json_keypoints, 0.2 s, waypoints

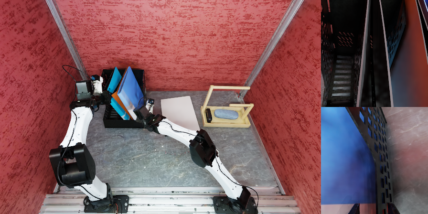R 465 158 106, 75 24 -62, -2 -93 -38, 31. L 476 338 266, 79 -23 -56, -7 -95 29, 21. Camera -110 66 895, 63 -1 -78, 0 -100 2
{"right": {"points": [374.7, 129.6, 180.6, 465.0, 181.9, 116.0, 464.1, 134.7, 96.7]}, "left": {"points": [380.3, 365.6, 333.8, 474.1, 318.4, 272.1, 476.9, 357.7, 260.0]}}

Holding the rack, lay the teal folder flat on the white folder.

{"right": {"points": [385.5, 135.6, 155.8, 472.7, 188.1, 87.3, 472.3, 140.5, 69.3]}, "left": {"points": [379.8, 364.9, 333.9, 474.3, 327.8, 269.1, 475.7, 346.9, 263.2]}}
